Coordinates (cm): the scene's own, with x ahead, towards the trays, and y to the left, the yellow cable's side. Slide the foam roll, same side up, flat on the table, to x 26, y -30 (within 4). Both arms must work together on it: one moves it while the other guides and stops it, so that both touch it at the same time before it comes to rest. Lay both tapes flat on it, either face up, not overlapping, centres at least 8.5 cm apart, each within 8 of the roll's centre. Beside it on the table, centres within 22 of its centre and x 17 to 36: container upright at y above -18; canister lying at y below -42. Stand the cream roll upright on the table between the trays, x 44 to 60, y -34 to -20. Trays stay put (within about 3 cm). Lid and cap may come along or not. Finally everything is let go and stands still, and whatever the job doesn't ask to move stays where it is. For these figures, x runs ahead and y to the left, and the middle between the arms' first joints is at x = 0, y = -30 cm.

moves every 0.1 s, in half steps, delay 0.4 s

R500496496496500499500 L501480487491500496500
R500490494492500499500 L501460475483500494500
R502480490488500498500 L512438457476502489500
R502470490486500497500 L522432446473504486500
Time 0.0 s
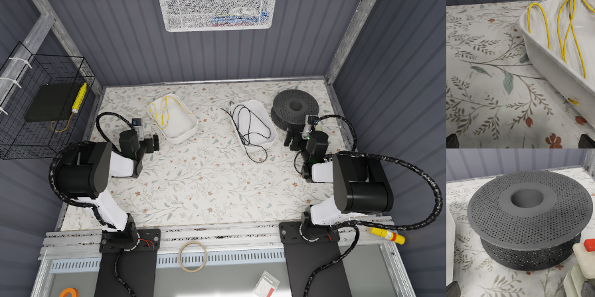C559 R573696388503536593600508494093 L413707392493548587600508503093

R501468492486498497500 L530456432464504482500
R504474491482498495500 L540490417458506482500
R504484489479498494500 L552508408457508479500
R509484488477498493500 L560510405458510480500
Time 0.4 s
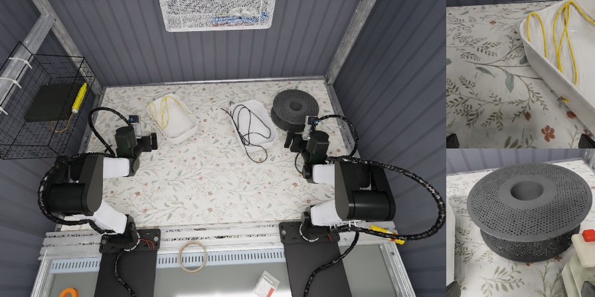C559 R573696386503541591600508494093 L414699389494552585600506503093

R509484493482500495500 L546506430470506484500
R512484492482500495500 L546502434475506486500
R512484492481500495500 L550502431477506487500
R515478493481500495500 L559498424478510485500
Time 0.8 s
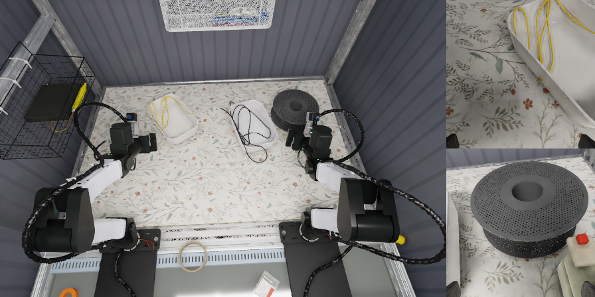C559 R573692384503547588600505494093 L419693378501564577600499499093

R512476496487498495500 L544498440483506487500
R513480494486498497500 L543504437481506488500
R514484492484498496500 L547510432478510490500
R517480496482498497500 L558508421476512489500
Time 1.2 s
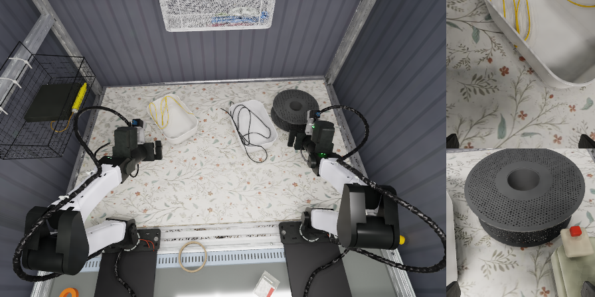C559 R574691382504556582600502494093 L427693369509572569600493495093

R513478499488496498500 L541506437480508490500
R513486499485496499500 L542508435479510492500
R517496496482496497500 L543508431479512494500
R520494499479496499500 L555504423479516494500
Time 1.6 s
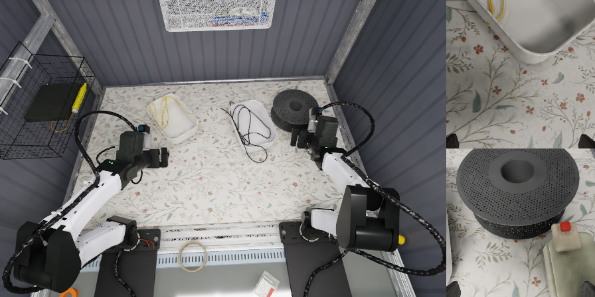C559 R576690381505563577600500494093 L435692360516576563599488489093

R515490499484496498500 L540502440482512495500
R515494499484494498500 L537500441482512497500
R516498497481494499500 L541498438480514497500
R522498500478494500500 L554494426480520497500
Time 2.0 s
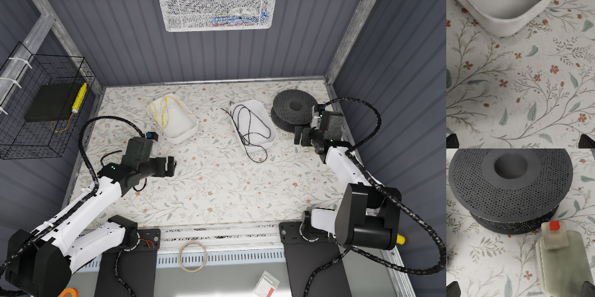C559 R579689381505569572600498494093 L444693350524580555597483482093

R517494500485494501500 L538494444484514498500
R518496498485492501500 L537496441483514500500
R520500497482492502500 L541496437482516502500
R525502501480492503500 L552498426480520503500
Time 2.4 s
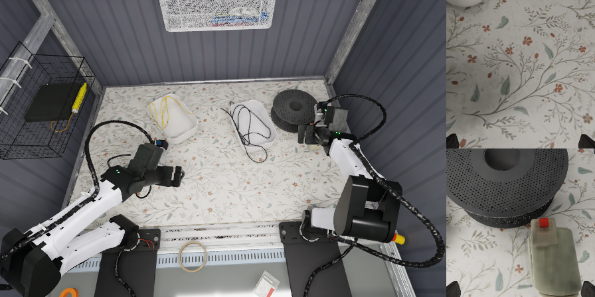C559 R582689381505574567600497495093 L450694343529583547595481475093

R516498502484492503500 L536498445483512504500
R513500499484492503500 L531500447483512506500
R515502499484490503500 L537500443483514506500
R523502502483492504500 L548498430482520508500
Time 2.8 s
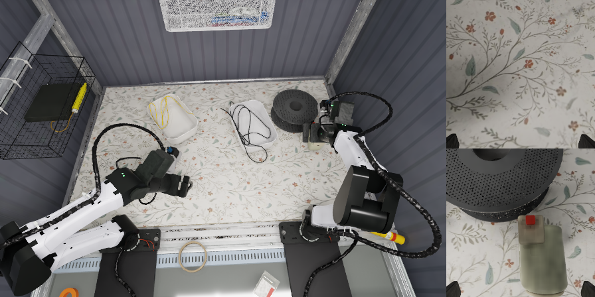C559 R586690381504580559600496497093 L460694332536586535590478463093

R517500500488492504500 L534500444485514507500
R510500497490492505500 L531498446486510508500
R503498497490492505500 L535500441486512510500
R506498500492494505500 L546500430484516513500
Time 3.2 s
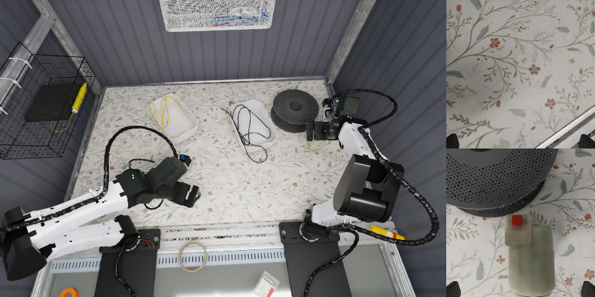C559 R590691382503585553600497500093 L468694323537589525586477454093

R504496500494496504500 L532500450488510510500
R501496498494496504500 L530500449489506513500
R498494499497496503500 L532498444489508513500
R497492501 L543500431487512517500
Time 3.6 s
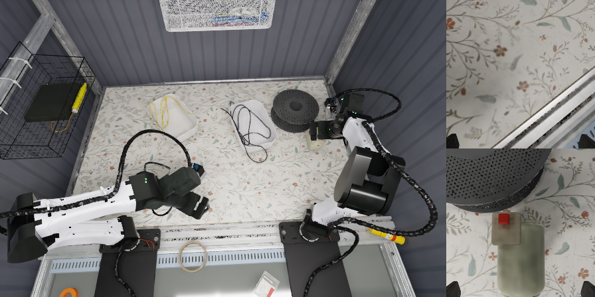C559 R593692382501587549600497503093 L476694314537592515581476446093

R498494499 L528500449491506514500
R498494499 L526502450492502516500
R498494499 L528502444492502516500
R498494499 L538502433493506519500
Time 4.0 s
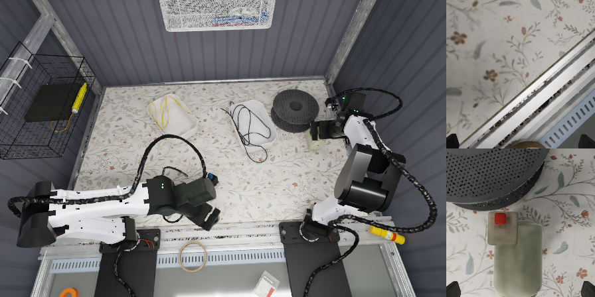C559 R593692382500588547600498504093 L484694305534594507577477440093

R498494499 L525502452494502517500
R499494502 L522502453495500518500
R499494502 L524502447495498519500
L533504436496500522500
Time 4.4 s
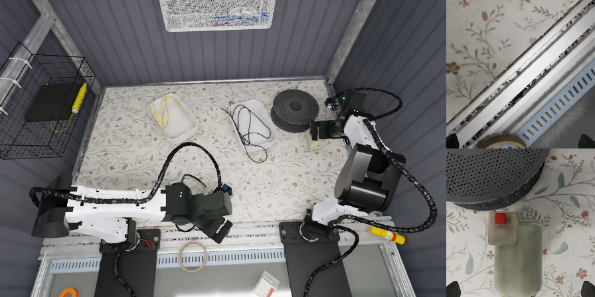C559 R593692382500588547600498504093 L492694296530595501574478436093

L519506450497498520500
L515506454499496521500
L518504451500496523500
L530504439499496525500
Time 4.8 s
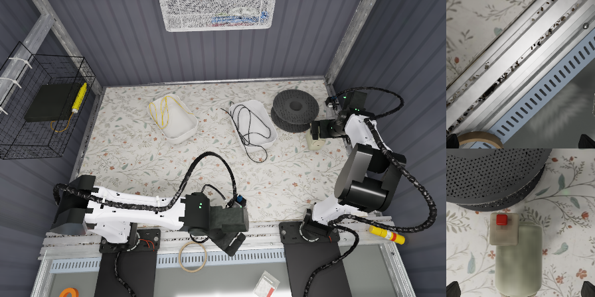C559 R593691382499588547600499505093 L501694287525597498572480434093

L515508454500496523500
L507508458502494524495
L509508454503492527495
L523506440503492527500
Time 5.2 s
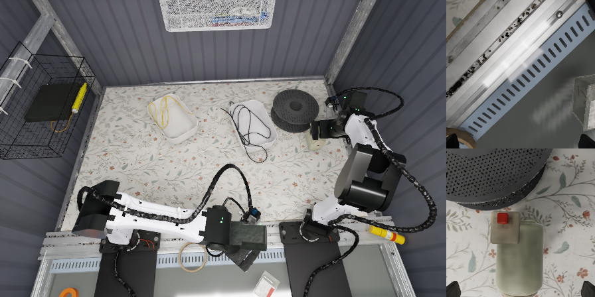C559 R593691382499588547600499505093 L507693279521598496573482434093

L507510453503494525500
L498514461505492527500
L496512466506490528500
L505512464507490526500
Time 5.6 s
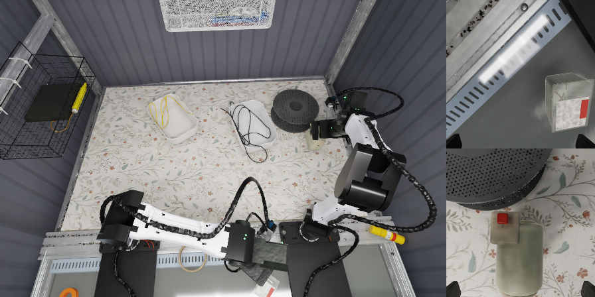C559 R593691382499588547600499505093 L518693268516599495573484434089

L496516466507492526500
L483516478507494526500
L472512494508494524500
L468516501507494522500
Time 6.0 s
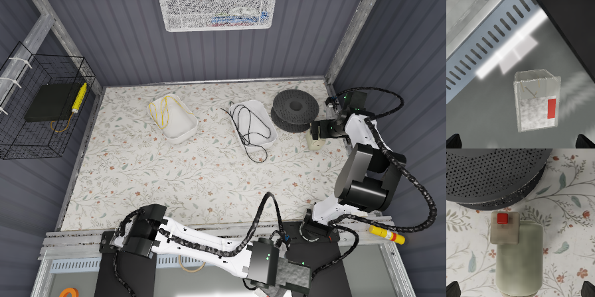C559 R593691382499588547600499505093 L526694260512599495575488435089

L468522501507494522500
L473526498507496520500
L478528496506496517500
L475526497506498517500
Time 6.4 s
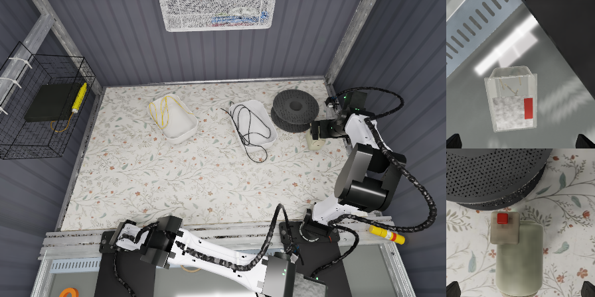C559 R593691382499588547600499505093 L530695255508600496577491436089

L477522498506496517500
L479520499505496515500
L476518502505498515500
L471514504507498515500
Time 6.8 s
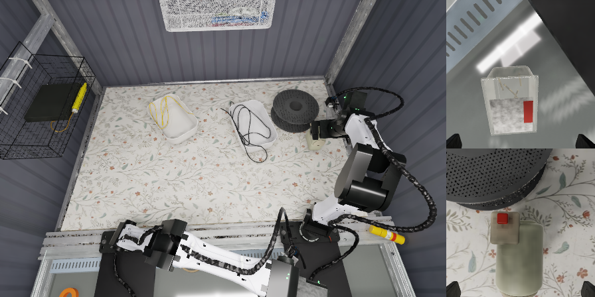C559 R593691382499588547600499505093 L530697254506600496577493437089

L473514505505498515500
L473514505505498515500
L473512505505498515500
L473512505505498515500
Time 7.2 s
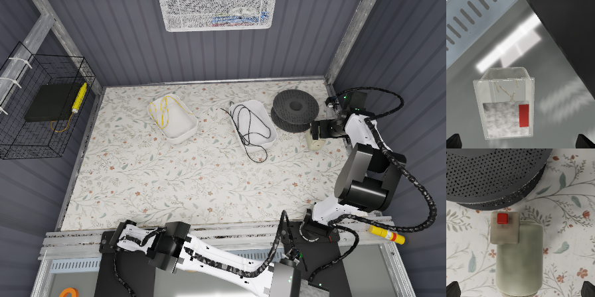C559 R593691382499588547600499505093 L531699252505600496578494438089

L473512505505498515500
L473512505505498515500
L473512505505498515500
L474510505506498513500
L479506505505498510500
L488500504502500505500
L492498503
L494498504
L494498504
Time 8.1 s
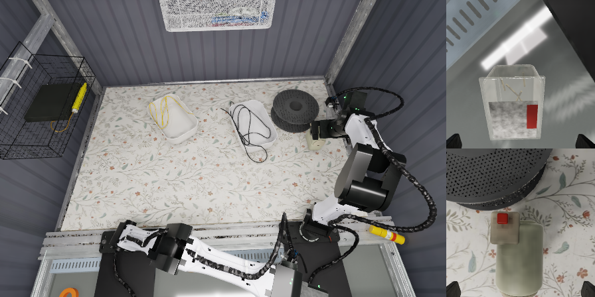C559 R593691382499588547600499505093 L528700252500600498578498438089

L494498504
L494498504
L494498504
L494498504
L494498504
L494498504
L495498502
L497498503
L497498503
L497498503
L497498503
L497498503
R499524504 L497516503502498501500
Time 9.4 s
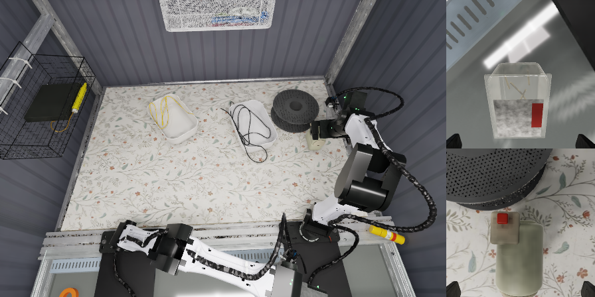C559 R593691382499588547600499505093 L528700253499600498579500438089

R498546510500502500500 L497534501
R496570516 L497558501502496501500
R494588515499504502500 L503570499
R497584520 L510562497500496494500
R496570528 L515550495499496491500
R496548528505504498500 L517532494497498490500
R497534520506504496500 L514526497498498493500
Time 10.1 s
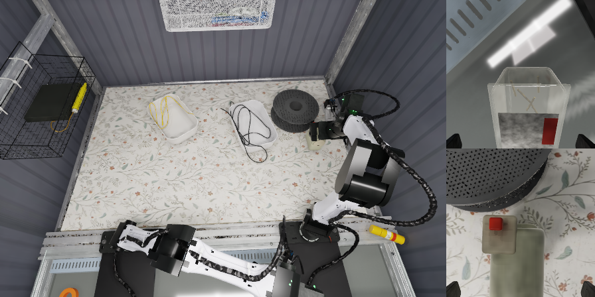C559 R594697383498589546600500504093 L525706253495600500579503439089

R496520509503504497489 L510518497500500496491
R497514501501504496489 L507512498499500497491
R497514497501502498494 L502512501501500498495
R496514494 L500512500
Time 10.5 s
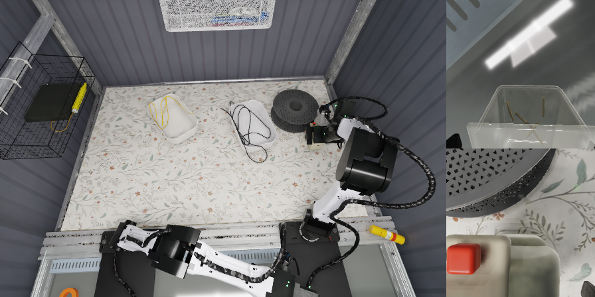C559 R593708387498589545600501504093 L526714253497600499580502440089

R495516492 L499512502
R493516491 L499510502
R493516489496502499460 L499510502500500500460
R493516489496502499460 L499510502502500501460
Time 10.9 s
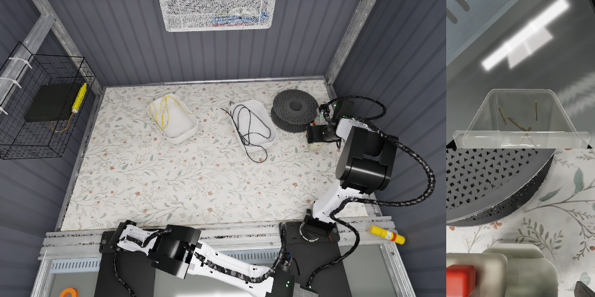C559 R594708389499588548600500503083 L527714252498600499580500440081

R495516490496502499460 L499508502502500501460
R495516490496504499460 L497508501502500501460
R495516490496504499460 L497508501502500501460
R495516490496504499460 L497508501502500501460
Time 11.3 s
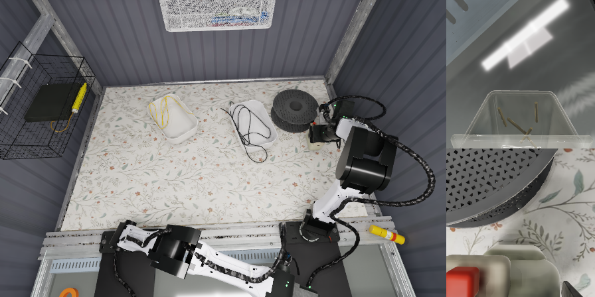C559 R594708389498588548600500503063 L527714252499600499580500440061

R496496488 L497492501
R496476488 L497474501
R495440490 L497446501
R495406490 L499418502
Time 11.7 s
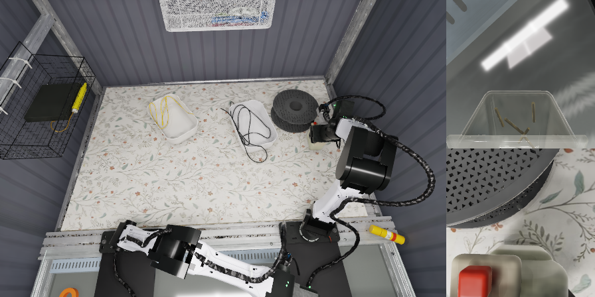C559 R593708389498588548600500503054 L527714252499600498580500440051

R497390497 L499418504
R500386506510500497490 L492430505
R499420504507500498490 L484460509502500505490
R496452499 L484480509504500506490
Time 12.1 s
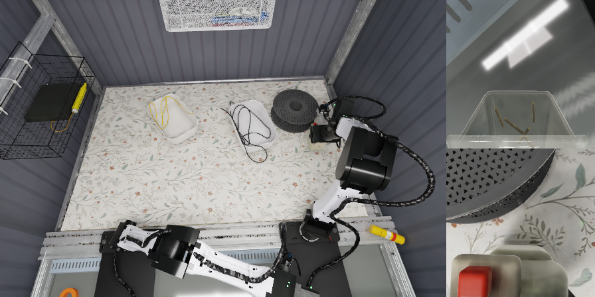C559 R593707387498590544600501503054 L528711252499600498580500440051

R494468498 L486494508502498505490
R497470503507500498490 L492494505
R499466508510500497490 L497494503
R499464513512500496490 L497494503
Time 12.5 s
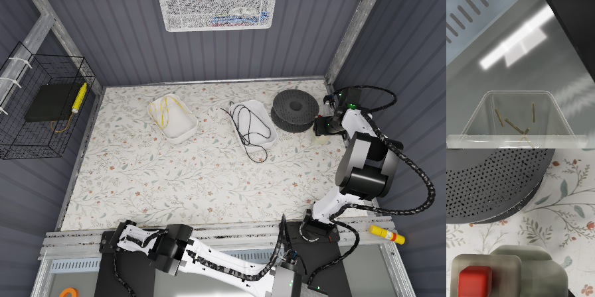C559 R593695387499590544600500502054 L528701252500600498580498440051

R499464513512500496490 L497494503
R499464513512500496490 L497494503
R499464513512500496490 L497494503
R499464513512500496490 L497494503
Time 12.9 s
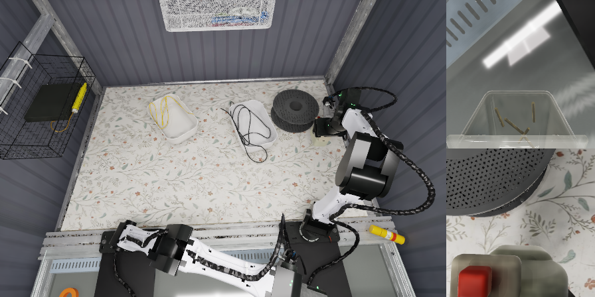C559 R593696386498591542600501502054 L527701252499600498580500440051

R502466511511500498490 L497494503
R502474511510500497490 L497494503
R503484510507500498490 L497494503
R503490510 L499494504
R503490510 L499494502
R503490510 L499494502
R503490510 L499494502
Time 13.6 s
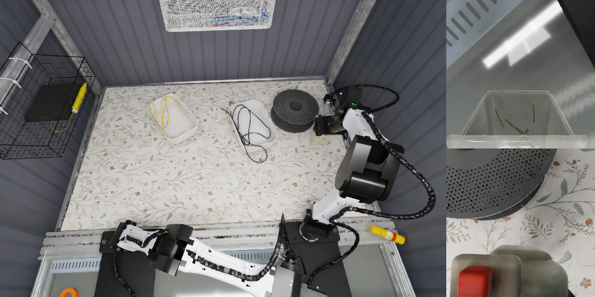C559 R593693386499589545600500503054 L527701252499600499580500440051

R503490510 L499494502
R503492510 L499494502
R502492507 L501494503
R502494507 L499494502
R502494505 L499494502
R502494505 L501494503
R502494505 L499494502
R502494505 L499494502
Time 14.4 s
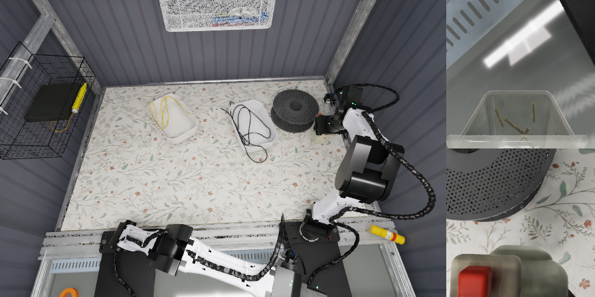C559 R593692387499589545600500503054 L527701252498600499580501440051

R485480490503498499490 L483492523500504500490
R467466475502494501490 L464492544
R443462459500492500490 L451484561499508497490
R429472445495490502490 L461464569496508488490
R422492436489492502490 L472456573494510481490
R445518441483496504490 L489464551494510481460
R445530443480498503490 L483474549497510486460
R439532447480498501490 L478482554497510486460
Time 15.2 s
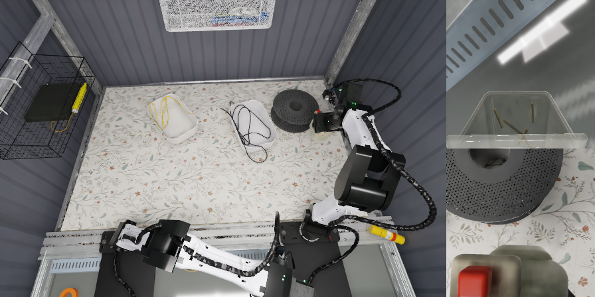C559 R588684386499586551600498506054 L517704258490599501579509439049

R425528444483496500490 L461482569498508489490
R442526450485498501490 L477476555498506489490
R449526455485500501490 L481474555497506486490
R445532458485500499490 L475482555499508487490
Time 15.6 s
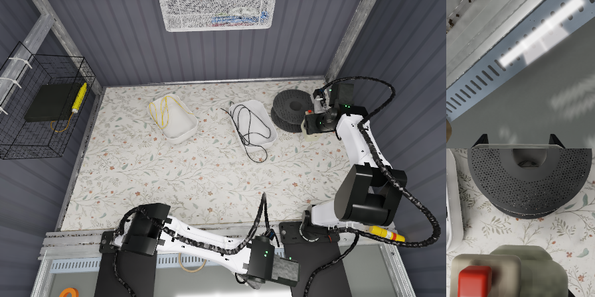C559 R577679381495586552599498512054 L511701267493600500577505437047

R432534455484498496490 L455486568499508491490
R445534458485498499490 L470482555500506489490
R451532466488500498490 L475482555498506489490
R447532469489500496490 L470486557500506489490
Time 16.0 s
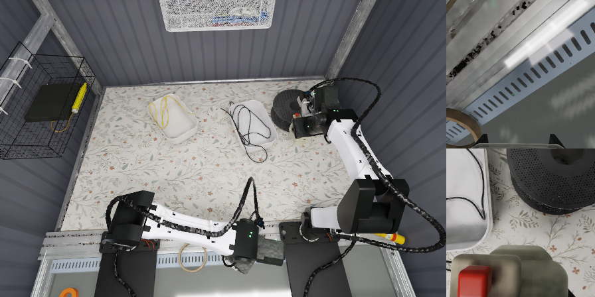C559 R565678376492586551599499517054 L504700276494600499577504436047

R434532471489496494490 L457490569499506491490
R450532474489498496490 L469488554499506491490
R454532487489500494490 L471486553500506489490
R449532498492498493490 L468490556499506491490
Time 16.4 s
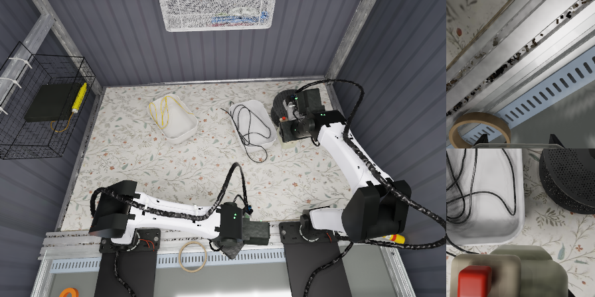C559 R553678372488586549597500523054 L497699285495600499576503436047

R434530505492496493490 L455492568501502492490
R445522509495496496490 L467490554501504492490
R448512525500500496490 L467492552501504492490
R443512536501500496490 L463494557501504492490
